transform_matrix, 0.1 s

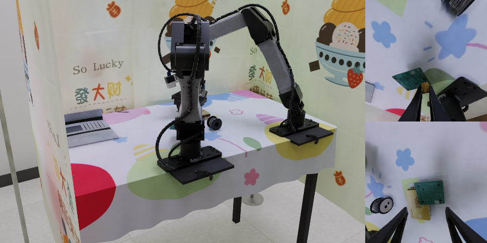R 308 26 65, -16 26 -95, 95 -20 -22, 69. L 124 162 71, 8 6 -100, -87 -49 -10, 15. Camera -823 785 523, 78 -50 -37, -54 -84 0
right matrix: 0.250 0.955 -0.162 0.308 0.945 -0.204 0.256 0.026 0.211 -0.217 -0.953 0.065; gripper: 0.069
left matrix: 0.492 -0.867 0.078 0.124 -0.870 -0.489 0.057 0.162 -0.011 -0.096 -0.995 0.071; gripper: 0.015

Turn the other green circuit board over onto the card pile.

right matrix: 0.453 0.864 -0.218 0.298 0.859 -0.357 0.366 0.011 0.239 -0.353 -0.904 0.090; gripper: 0.068
left matrix: 0.371 -0.888 0.271 0.155 -0.920 -0.390 -0.020 0.140 0.124 -0.242 -0.962 0.092; gripper: 0.000
